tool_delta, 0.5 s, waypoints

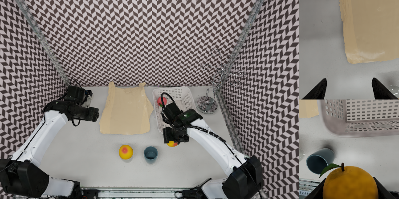R 109 728 338, -9 99 14, 99 8 9, 68. L -314 688 458, 6 89 46, 99 0 -13, 72. Camera 892, -1 78 63, 100 1 0

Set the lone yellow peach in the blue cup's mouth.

R485487503510502489493 L500501500500499500499
